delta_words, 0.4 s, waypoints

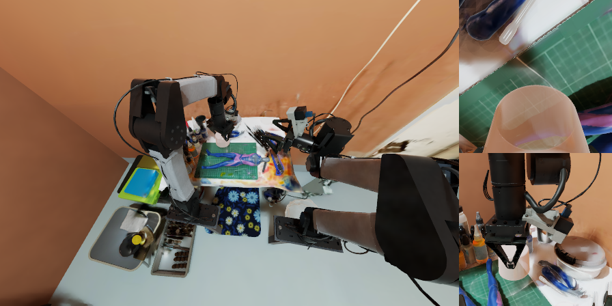R 122 348 353, -82 1 57, 57 1 82, 92. L -74 449 432, 0 100 -1, 77 0 -63, 63. Camera 548, -7 80 59, 100 9 0

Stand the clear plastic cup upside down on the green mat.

R right 0 tipaway 1 open 1 L right 1 down 39 tipaway 0 close 5
